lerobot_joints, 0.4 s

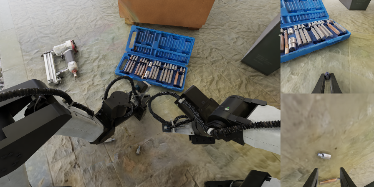R joints 39 77 42 -47 14 -52, 200 -200 49, 25 -11 -96, 97 1 25, 36. L joints -46 120 42 57 3 -2, 332 -44 31, 62 -70 -36, -74 -67 4, 10. Camera 54 -5 549, 50 -2 -87, -3 -100 0
{"right_j1.pos": 38.8, "right_j2.pos": 76.9, "right_j3.pos": 41.5, "right_j4.pos": -47.4, "right_j5.pos": 14.0, "right_j6.pos": -51.7, "right_grip.pos": 38, "left_j1.pos": -46.1, "left_j2.pos": 120.2, "left_j3.pos": 41.6, "left_j4.pos": 57.4, "left_j5.pos": 2.6, "left_j6.pos": -1.6, "left_grip.pos": 11}

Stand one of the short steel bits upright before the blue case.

{"right_j1.pos": 44.1, "right_j2.pos": 73.1, "right_j3.pos": 36.7, "right_j4.pos": -39.1, "right_j5.pos": 21.2, "right_j6.pos": -101.4, "right_grip.pos": 39, "left_j1.pos": -45.9, "left_j2.pos": 121.2, "left_j3.pos": 42.8, "left_j4.pos": 60.5, "left_j5.pos": 1.0, "left_j6.pos": 0.3, "left_grip.pos": 0}
